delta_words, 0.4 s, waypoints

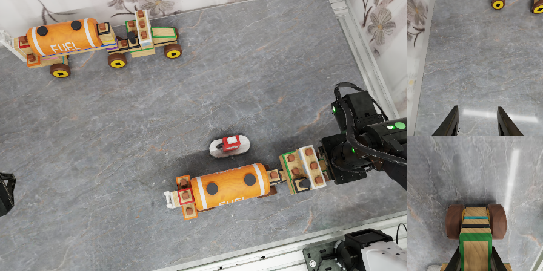R 294 682 117, 0 100 0, 24 0 -97, 31. L -373 524 54, -16 87 48, 95 0 32, 46. Camera 759, 0 96 27, 100 0 0

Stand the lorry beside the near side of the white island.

R right 56 up 1 away 72 ccw 31 tipright 1 close 31 L right 0 open 1
